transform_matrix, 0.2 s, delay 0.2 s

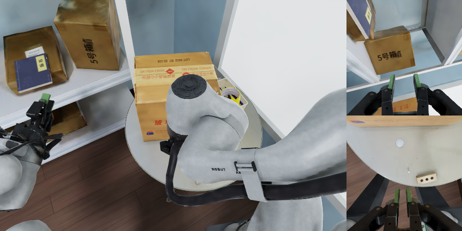R 285 -81 166, 1 1 -100, -4 -100 -1, 17. L 527 333 231, 96 -24 10, -14 -14 98, 40. Camera 8 2 838, 54 -11 -84, -18 -98 1
right matrix: 0.999 -0.044 0.010 0.285 -0.044 -0.999 0.006 -0.081 0.010 -0.006 -1.000 0.166; gripper: 0.017
left matrix: 0.223 -0.143 0.964 0.527 0.959 -0.144 -0.243 0.333 0.174 0.979 0.105 0.231; gripper: 0.040

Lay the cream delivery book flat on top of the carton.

right matrix: 0.998 -0.057 0.009 0.286 -0.057 -0.998 -0.006 -0.099 0.010 0.005 -1.000 0.099; gripper: 0.016
left matrix: 0.119 -0.040 0.992 0.544 0.992 -0.039 -0.120 0.354 0.044 0.998 0.035 0.218
